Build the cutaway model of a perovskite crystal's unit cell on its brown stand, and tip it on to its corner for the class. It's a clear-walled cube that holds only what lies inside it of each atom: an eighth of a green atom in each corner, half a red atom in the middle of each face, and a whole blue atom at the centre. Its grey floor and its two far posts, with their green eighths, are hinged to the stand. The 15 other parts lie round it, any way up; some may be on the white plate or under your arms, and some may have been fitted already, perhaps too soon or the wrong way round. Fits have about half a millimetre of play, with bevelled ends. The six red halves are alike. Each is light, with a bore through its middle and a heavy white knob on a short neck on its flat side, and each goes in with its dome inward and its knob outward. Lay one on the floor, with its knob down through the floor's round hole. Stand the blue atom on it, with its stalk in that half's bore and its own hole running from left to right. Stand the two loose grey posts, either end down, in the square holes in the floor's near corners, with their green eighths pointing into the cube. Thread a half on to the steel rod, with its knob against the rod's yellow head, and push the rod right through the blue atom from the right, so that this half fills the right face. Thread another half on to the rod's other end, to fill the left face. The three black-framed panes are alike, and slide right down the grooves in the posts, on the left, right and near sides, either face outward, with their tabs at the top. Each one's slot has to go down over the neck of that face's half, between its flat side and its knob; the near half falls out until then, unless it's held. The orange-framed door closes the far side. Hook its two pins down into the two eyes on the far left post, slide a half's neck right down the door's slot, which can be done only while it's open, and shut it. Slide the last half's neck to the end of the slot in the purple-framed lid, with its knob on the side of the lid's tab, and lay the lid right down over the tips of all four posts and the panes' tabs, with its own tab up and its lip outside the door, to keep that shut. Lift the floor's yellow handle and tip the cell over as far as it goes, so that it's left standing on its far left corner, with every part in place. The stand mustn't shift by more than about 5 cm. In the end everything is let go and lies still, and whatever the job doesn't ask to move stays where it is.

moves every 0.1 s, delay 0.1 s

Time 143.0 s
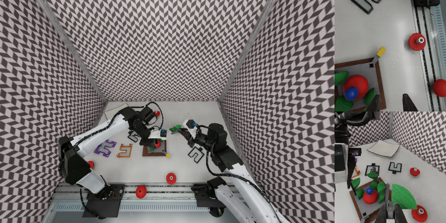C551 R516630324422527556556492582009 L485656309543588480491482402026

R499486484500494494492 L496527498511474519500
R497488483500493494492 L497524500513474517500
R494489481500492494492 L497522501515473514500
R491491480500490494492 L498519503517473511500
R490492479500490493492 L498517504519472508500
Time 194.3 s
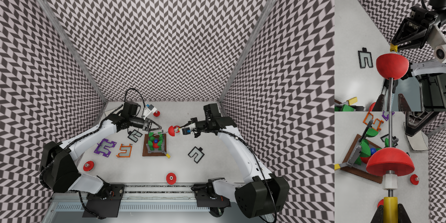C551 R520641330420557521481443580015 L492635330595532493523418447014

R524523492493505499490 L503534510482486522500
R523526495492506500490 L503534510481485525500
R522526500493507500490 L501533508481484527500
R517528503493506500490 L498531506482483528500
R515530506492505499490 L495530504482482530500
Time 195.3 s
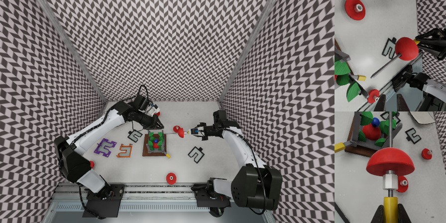C551 R536657334425560526496456590015 L494640332568573502573433485012

R517540507489508497490 L478530496490485532500
R516540503489507497490 L476531496492485532500
R515539500489507497490 L475532496493486532500
R510538495489506497490 L475535496494486532500
R506536492489504497490 L476536498496487531500
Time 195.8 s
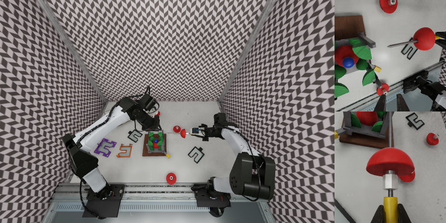C551 R540666337427562527503464593015 L490643330547588505588453498012

R500531490490502497490 L477538499497489530500
R496528488491501496490 L478538499498490528500
R492524486492499496490 L480538500498492526500
R487521484493498496490 L481538500499493525500
R484517484495496496490 L482538500499494523500
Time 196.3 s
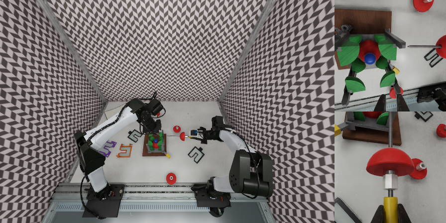C551 R538673334427565523503470595015 L486652329522598505597478506012

R482514483496495496490 L482538499499494522500
R481511487497497496490 L483539499499495518500
R483509491498499496490 L484540498498496516500
R486510494498501497490 L487538500499497513500
R493510497498502497490 L492530502500497510500
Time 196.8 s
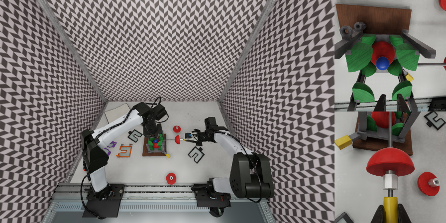C551 R530674331427566517497472596015 L483660328510599504599489509012

R495510498497502497490 L493527502500497509500
R496509498498502496490 L493526502500498509500
R494510497498502496490 L492527501500498509500
R495510496498502496490 L491527500500498509500
R496510496498502496490 L491527500500498509500
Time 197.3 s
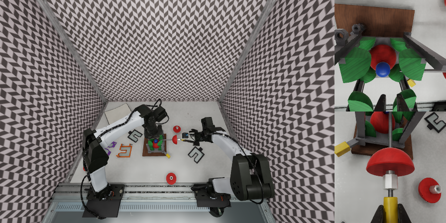C551 R526675331427566517498472596015 L483665328510599504599490509012

R496509497499501497490 L491525500500498509500
R498509498499501497490 L491521501500498509500
R501509497499501497490 L491518500500498509500
R502509497499501496490 L491517500500498509500
R503509497499501496490 L490517499500498509500
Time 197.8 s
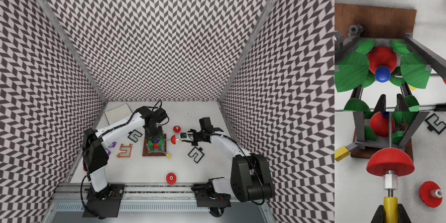C551 R524675331427566517498473596015 L483666329510599504599490509012

R503509496499501496490 L490517499500498509500
R503509497499501496490 L490517499500498509500
R502508497499501497490 L491515499500498508500
R501505498 L494512500500498506500
R501502500 L496507500500499504500
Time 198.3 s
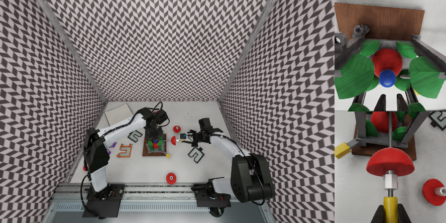C551 R524677330429568517498474597015 L482670329504600504599495510012

L498502500
hold
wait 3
R498498500500499501490 L500502499
R497498500500498503490 L500506499
R497498500500498503490 L501505500
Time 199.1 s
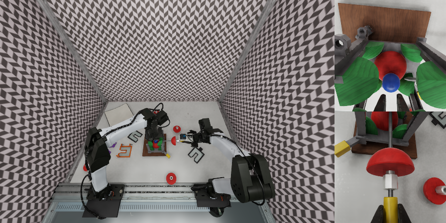C551 R525677330430569518499474597015 L481671329501600505599498511012

R496498500500498503490 L502506501
R496498501500498503490 L503506502
R496498501500498503490 L502507501
R496498500500498503490 L502508501
R496498500500498503490 L503506502
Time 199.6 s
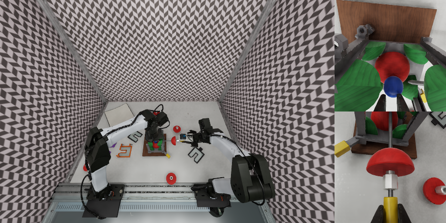C551 R524677330429569518499474596015 L480674328501600504599499511012

R496498500500498503490 L503507502
R497499501 L503507502
L503506502
L503507502
L503507502
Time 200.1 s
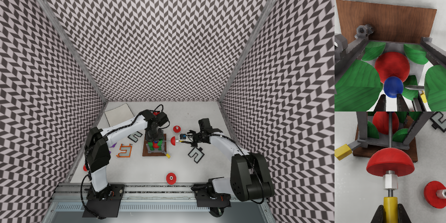C551 R523677329427567516498474597015 L480674328501600504599499511012

R500498502 L503507502
L503507502
L503506502
L503506502
L503507502
L503507502
L503507502
L503506502
L503507502
R500500500 L503506502
R499500500 L503506502
R498500500 L503507502
R497500500 L503507502
R496500500 L503506502
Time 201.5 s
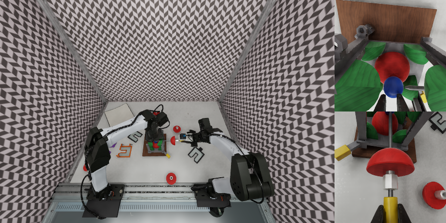C551 R523676330427566516497473596015 L481674328501600504599499511012

R496501499 L503506502
R496501499 L503507502
R497502499 L503507502
R497502499 L503506502
R497502500 L503506502
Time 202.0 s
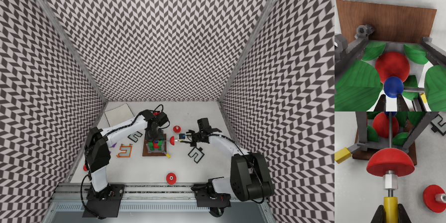C551 R522676330427566516497473596015 L481674328501600504599499511012

R498502500 L503506502
R499502500 L503507502
L503507502
L503507502
L503507502
L503506502
L503506502
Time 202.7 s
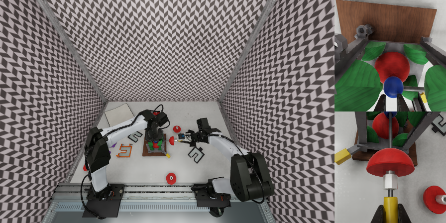C551 R521676330427567516497474596015 L481674328501600504599499511012

L503506502
L503507502
L503506502
L503506502
L502506502
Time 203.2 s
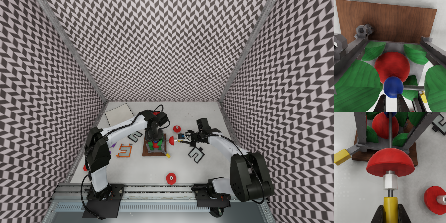C551 R521677330427566516498474597015 L481674328501600504599499511012

L503507502
R500499500 L503507502
R499499500500500501490 L503507502
R498499500 L503506502
R497499501 L503507502
R496499501 L503506502
R494499501 L503507502
R493499501 L503507502
R494499501 L503506502
R494499501 L502507502
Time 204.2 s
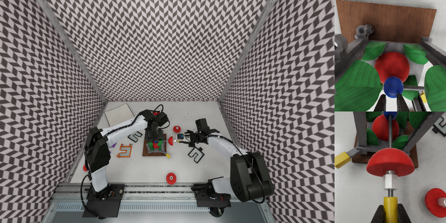C551 R519677329427566516498474597015 L481674328501600504599499511012

R494499501 L503507502
R494499502500501500490 L503507502
R494499502 L503507502
R493499502 L503507502
R491499503 L503506502
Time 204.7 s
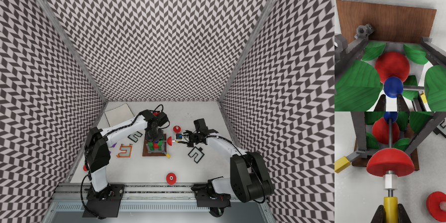C551 R517677329427566515498476597015 L481674328501600504599498511012

R490499503 L503507502
R490499503 L502507502
R493499503 L503507502
R493500502 L502507502
R492500501502499501490 L502507502
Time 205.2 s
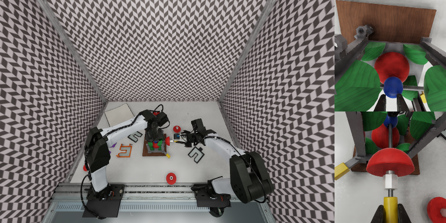C551 R514677329427566516499476597015 L481674328501600505599498511012

R493500501 L502507501
R496500501 L502507501
R498499501 L502506502
R498499501 L502506502
R498499501 L502506502
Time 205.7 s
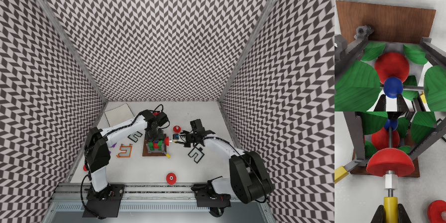C551 R512677329426566516498474597015 L481674328501600505599498511012

R498499501 L502506501
R498499501 L502507501
L502507501
L502506502
L502507502
L502507501
L502506502
L502507501
L502507501
R496499502 L502506502
R492499503500501500490 L502506502
R490499503 L502507501
R489499502 L502506501
R489499502 L502506501
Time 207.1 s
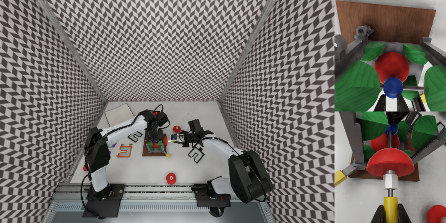C551 R510677329426566516498473596015 L481674328501600505599498511012

R489499502 L502506502
R489499502 L502501502
R490499502 L501496502500499499500
R490499502 L501487502
R490499502 L501478502
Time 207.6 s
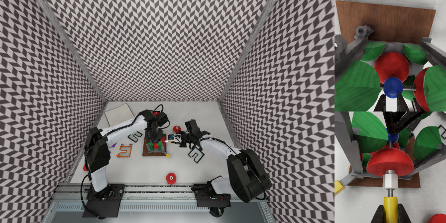C551 R505677329426565516498473596015 L481673328501600504599498511012

R491499503 L499473503
R493499504 L496473501
R495499504 L492479499
R496499504 L492483499
R497500503 L493484499
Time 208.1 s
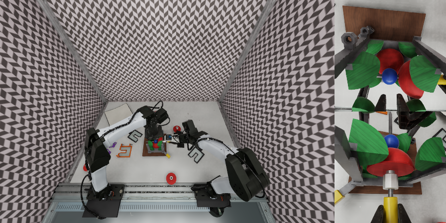C551 R502677329426565516498474596015 L481666329502600505599497511012

R497500503 L495484500
R497499502500501500490 L495484501
R497500502 L495484502
R496500502 L494483502
R497501501 L494485502
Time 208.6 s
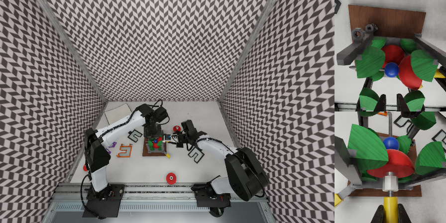C551 R501677329425565516498473596015 L480662328501600505599498512012

R498500501 L496488502
L497490502
L498491502
L498492502
L498492503
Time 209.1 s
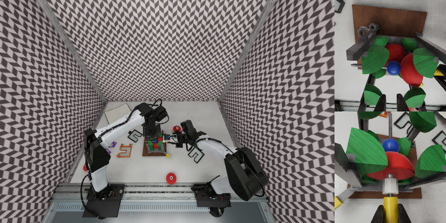C551 R500677329425565516498474596015 L479661328501600505599498512012

L499493502
L499494501
L500496500
L500497499
L501497499
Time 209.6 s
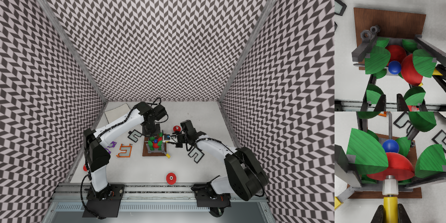C551 R500677329426565517498474596015 L479660329501600505599498511012

L501498499
L501498499
L501498499
L500498499
L500498499
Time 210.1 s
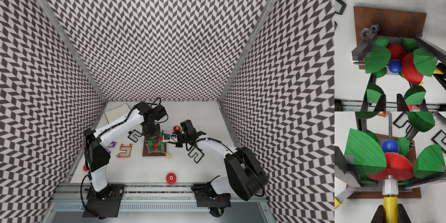C551 R500677329426565517498474596015 L479660329502600504599498511012

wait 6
R500501500
R499501500
R498500500
R498500500
R498500500
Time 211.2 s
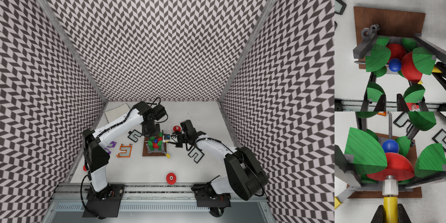C551 R500677329426565516499474597015 L479659329502600505599497511012

R498500501
hold
hold
hold
hold
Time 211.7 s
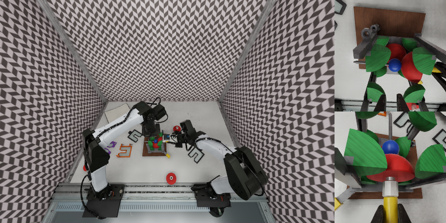C551 R500677329426565516499474597015 L479659329502600505599497511012

hold
hold
hold
hold
R501500500
R502500501
R503501501
R503501501
R503501500
R502501500
R502501500
R502501500
R503501500
R502501499
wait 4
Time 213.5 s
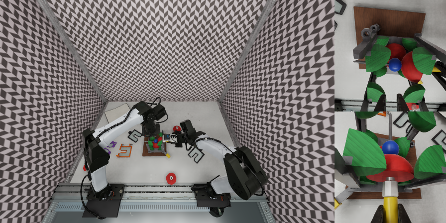C551 R500677329426565517498473596015 L479659329502600505599497511012

hold
hold
hold
L489496505500504501528
R500501498 L478492510501508502528
L466490515502512503515
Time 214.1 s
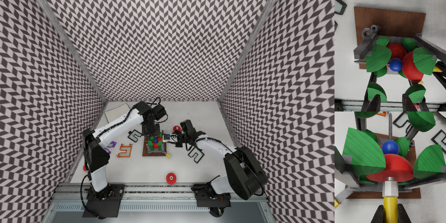C551 R500677329426565517498473596015 L478659329502600505599498511032

L459488517503515503500
L456488517503517504500
L455491515503519505500
L455494514503520506500
L454496512502521506500
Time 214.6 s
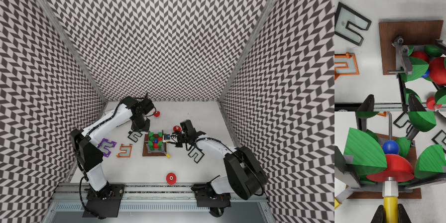C551 R500677329426565516498473596015 L460656336499600505600501496039

L454496511502520506500
L454496509502519506500
L454497507502518506500
L454497505502518506500
L454498504502518506500
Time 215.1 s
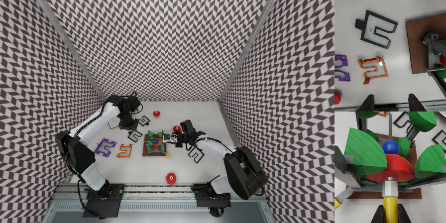C551 R500677329426565516498473596015 L441656337494600504598506479039

L455499504502518506500
L456500502501519506500
L456500501501519505500
L456501499501519505500
L456501497500519506500
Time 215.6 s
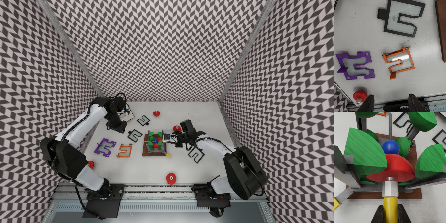C551 R500677329426565516498474596015 L422656334490600502592510463039

L457502495500519506500
L457502493500519506500
L457504490499519505500
L458504489498519505500
L459504488498519505500
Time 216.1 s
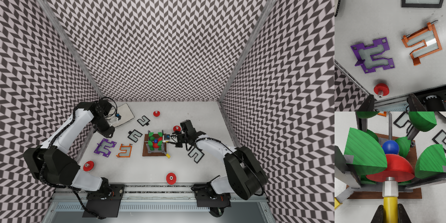C551 R500677329426565516498474596015 L405658328486599499585511448039

L461506486497520505500
L462507483497520505500
L463507482496520505500
L464508480496519505500
L465510479496518504500
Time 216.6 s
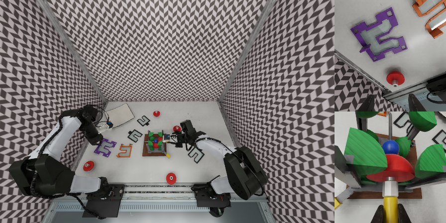C551 R500677329426565516498474596015 L392661318483598495575509435039

L467511477496517504500
L469514477496516504500
L470516477496515503500
L472517479496514503500
L479511489498511503500
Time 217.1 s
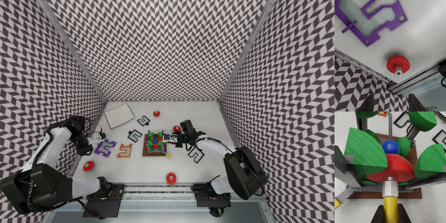C551 R500677329426565516498474596015 L380667304481598489565504424039

L484512494498510502500
L488513495498507502500
L489515493498505501500
L490513493498504501500
L490510496499504502500
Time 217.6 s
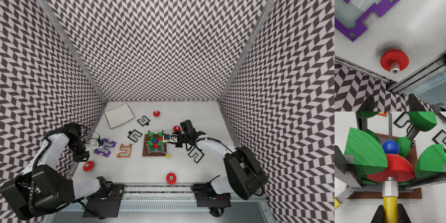C551 R500677329426565516498474596015 L377673298482597486561500420039

L492508498500504502500
L492507498500503502500
L492506498500503501500
L492506498
L493507498499502501500
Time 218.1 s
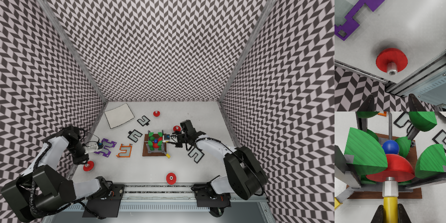C551 R500677329426565516498474596015 L375675296481597485559499419039

L494505500
L495503502
L495502502
L496502502
L496502502
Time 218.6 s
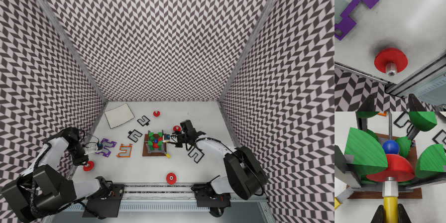C551 R500677329426565516498474597015 L375677296481597485559499419039

L496501502
L496501501
L497501501
L498502501
hold
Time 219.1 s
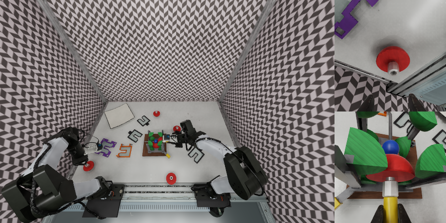C551 R500677329426565516498474597015 L374677296480597486558500419039

hold
hold
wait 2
L498506501501501501500
L495513501502501502500
L496519499
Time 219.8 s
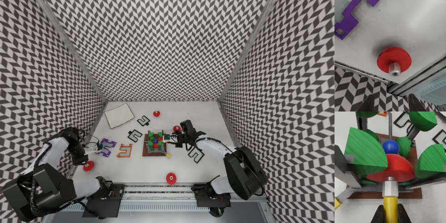C551 R500677329426565516498474597015 L373678296480597485558500418039

L496520497
L495518499
L494515501
L494509503
L496508502
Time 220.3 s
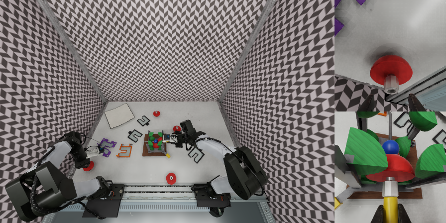C551 R500677329426565516498474597015 L373685294480597486557500418039

L497508500
L498509498500500500500
L498508499
L499507499
L500508497499500500500
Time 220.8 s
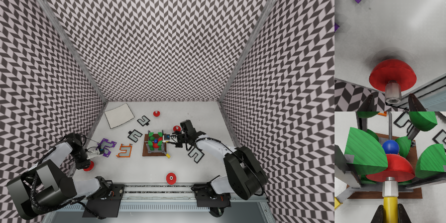C551 R500677329426565516498474597015 L372688294479597486557500418039

L500506497
L499504498
L499502500
hold
hold
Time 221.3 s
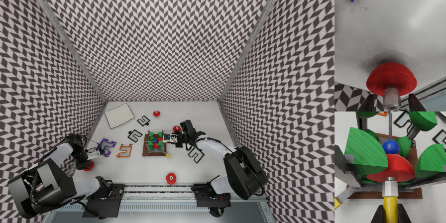C551 R500677329426565516498474597015 L372690293479597485557500418039

hold
L501501499500500500468
L501501499500500500468
L500500499500500500484
L500500500500500500489
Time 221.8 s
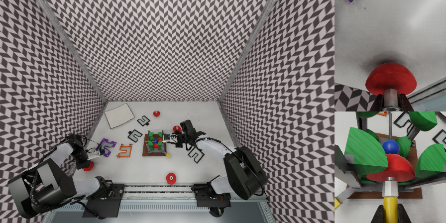C551 R500677329426565516498474597015 L372690293479597485557500418019

L500500500500500500489
L500500500500500500489
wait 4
L500492500
L500483500
L500475500
L499468502
L499465502
L501466500
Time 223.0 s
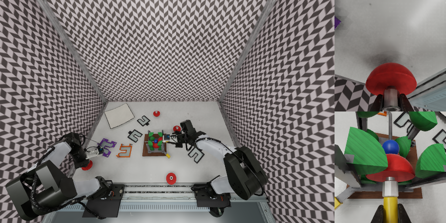C551 R500678329426565516498474597015 L371684294479597486557501418019

L512471502500503494490
L522474505501505488490
L534476510503508482490
L543476514504511477490
L537482511504509481490
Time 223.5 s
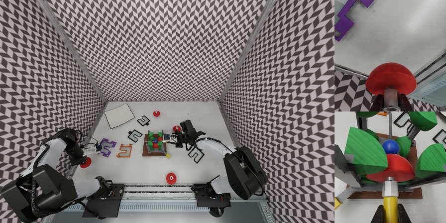C551 R500678329426565516498474597015 L375676296486598487554497416019

L540482511504508478490
L544482512504509476490
L537484511504507480490
L540483514505508478490
L544482514505509475490
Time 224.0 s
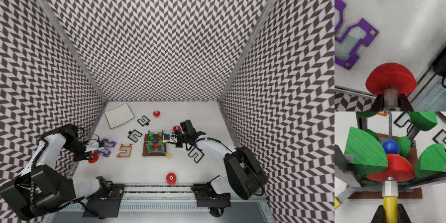C551 R500678329426565516498474597015 L387671300507599493543490410019

L538484513505507479490
L542483515505508477490
L546482516506508474490
L539483514505506478490
L542483515506506476490
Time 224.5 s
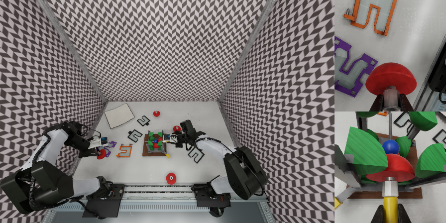C551 R500678329426565516498474597015 L399668306529596496531487406019

L546482516506507473490
L551481521506508469490
L553481523507507467490
L553482524507506467490
L553482524508505466490
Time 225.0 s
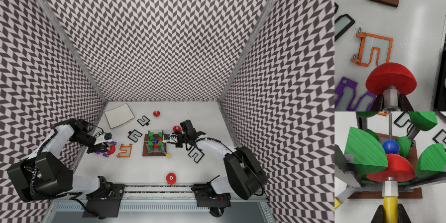C551 R500678329426565516498474597015 L412667312554584496517484403019

L551484526508503466490
L549486529509502465490
L548491530508501465490
L547496529507500465490
L544501525505499467490
